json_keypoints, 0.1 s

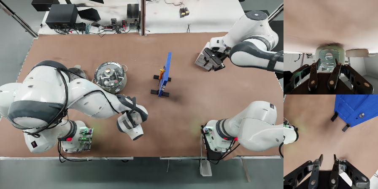R 383 -418 281, 0 0 -100, 86 51 0, 40. L 236 192 103, 83 41 -38, -45 89 -1, 54. Camera -51 22 935, 35 1 -94, 0 -100 -1
{"right": {"points": [383.2, -418.0, 400.6, 356.8, -433.3, 280.8, 408.6, -402.6, 280.5]}, "left": {"points": [136.2, 142.5, 148.0, 219.2, 224.9, 102.3, 252.3, 158.9, 103.1]}}

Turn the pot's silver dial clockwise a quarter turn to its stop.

{"right": {"points": [383.2, -418.2, 400.6, 356.7, -433.4, 280.7, 408.6, -402.6, 280.5]}, "left": {"points": [135.9, 142.6, 151.0, 219.1, 224.9, 105.4, 252.2, 158.8, 106.4]}}
